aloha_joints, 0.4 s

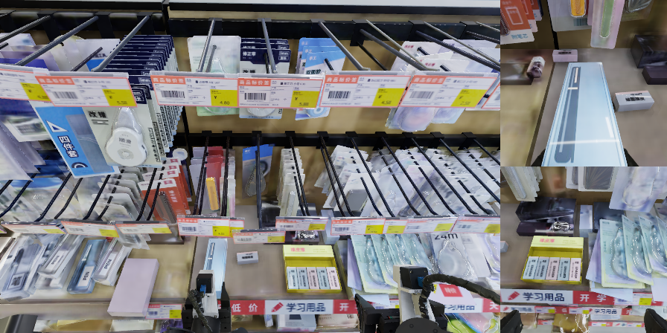R joints 52 8 51 -90 42 35, 108 -274 215, 84 -1 -54, 0 -100 2, 93. L joints -79 68 18 -7 -66 -56, 190 61 89, 94 -4 -34, -4 -100 1, 51. Camera -63 -7 737, 71 -4 -70, -4 -100 2
[-1.380, 1.193, 0.321, -0.129, -1.152, -0.971, 0.54, 0.911, 0.137, 0.891, -1.577, 0.733, 0.603, 1.00]

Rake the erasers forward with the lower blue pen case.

[-1.156, 1.118, 0.156, 0.378, -1.024, -0.536, 0.11, 0.911, 0.137, 0.891, -1.577, 0.733, 0.603, 1.00]
